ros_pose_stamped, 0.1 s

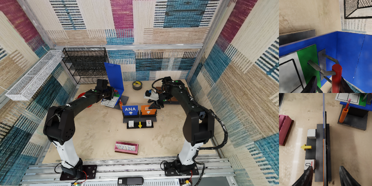R 347 -136 174, 0 71 -71, 100 1 0, 47. L 518 144 125, 69 -24 -68, 65 -21 73, 38. Camera -66 -59 784, 65 -1 -76, -3 -100 -1
right_pose: {position: {x: 0.3466, y: -0.1358, z: 0.1745}, orientation: {x: -0.650, y: -0.656, z: -0.271, w: 0.270}}
right_gripper: {position: 0.0475}
left_pose: {position: {x: 0.5178, y: 0.1440, z: 0.1246}, orientation: {x: 0.745, y: 0.535, z: 0.230, w: 0.326}}
left_gripper: {position: 0.0376}

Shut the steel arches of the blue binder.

right_pose: {position: {x: 0.3465, y: -0.1359, z: 0.1744}, orientation: {x: -0.651, y: -0.656, z: -0.270, w: 0.270}}
right_gripper: {position: 0.0045}
left_pose: {position: {x: 0.5169, y: 0.1488, z: 0.1333}, orientation: {x: 0.747, y: 0.544, z: 0.225, w: 0.308}}
